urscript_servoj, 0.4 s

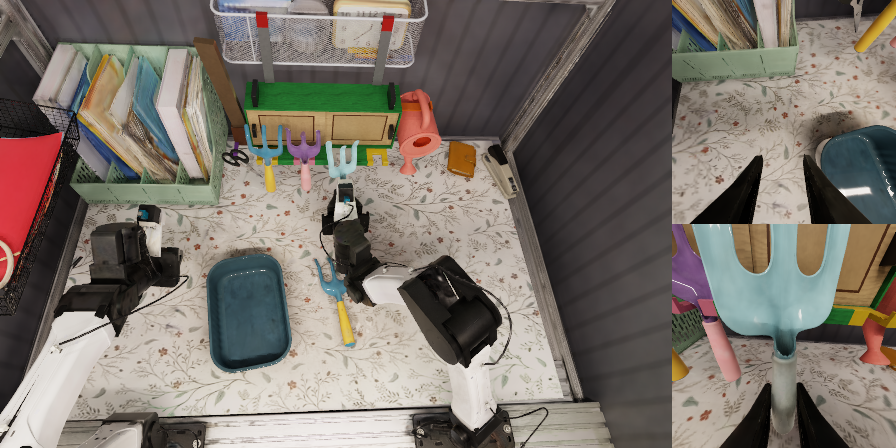R joints 34 122 58 57 32 1, 495 -77 126, 99 2 -12, 3 -100 5, 23. L joints -1 70 47 -26 2 5, 339 289 149, 64 -6 -77, -9 -100 0, 44. Camera 12 -1 908, 46 -7 -89, -4 -100 5
servoj([0.5914, 2.1379, 1.0195, 0.9861, 0.5653, 0.0140]) # right
rq_move(192) # right
servoj([-0.0105, 1.2295, 0.8153, -0.4498, 0.0323, 0.0802]) # left
rq_move(135) # left

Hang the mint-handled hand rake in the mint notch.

servoj([0.5839, 2.1628, 1.0727, 1.0213, 0.5605, 0.0090]) # right
rq_move(254) # right
